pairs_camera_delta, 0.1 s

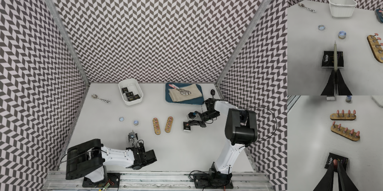R 306 190 907, -69 51 52, -12 -78 62, 11. L -55 294 848, -13 -25 96, 97 -22 7, 8. Camera 884, -1 -63 -78

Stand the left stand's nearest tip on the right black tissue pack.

R: position x=-1 y=+4 z=+9 rotation rx=-0.3 ry=-0.4 rz=+0.3 grip=-4 | L: grip=-8
